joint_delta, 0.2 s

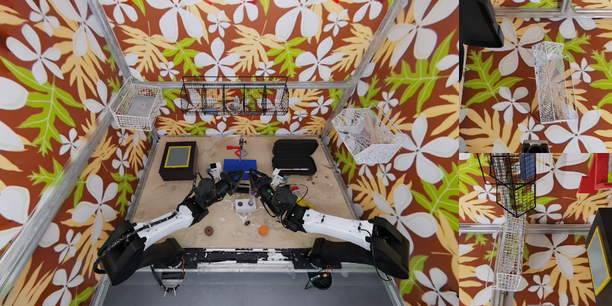R joints 56 70 34 37 26 90, 277 -23 267, 86 51 0, 0 1 -100, 25. L joints -44 68 33 36 6 -90, 277 16 265, 65 -76 0, 0 -1 100, 4. Camera -125 60 896, 63 1 -78, 0 -100 -1

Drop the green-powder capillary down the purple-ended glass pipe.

R500500500500500500497 L500500500500500500498
